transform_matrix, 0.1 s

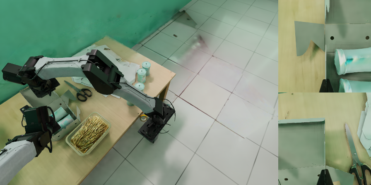R 483 -55 112, 47 -15 -87, -18 -98 7, 1. L 361 73 69, 67 -6 -74, -11 -99 -2, 2. Camera -116 4 711, 35 -43 -83, -78 -63 0
right matrix: 0.863 -0.175 0.474 0.483 -0.118 -0.982 -0.148 -0.055 0.492 0.072 -0.868 0.112; gripper: 0.001
left matrix: 0.730 -0.111 0.674 0.361 -0.098 -0.993 -0.057 0.073 0.676 -0.025 -0.737 0.069; gripper: 0.002

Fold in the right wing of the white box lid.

right matrix: 0.840 -0.195 0.506 0.451 -0.123 -0.977 -0.172 -0.056 0.528 0.082 -0.845 0.141; gripper: 0.000
left matrix: 0.740 -0.120 0.662 0.359 -0.083 -0.993 -0.087 0.070 0.668 0.010 -0.744 0.067; gripper: 0.000
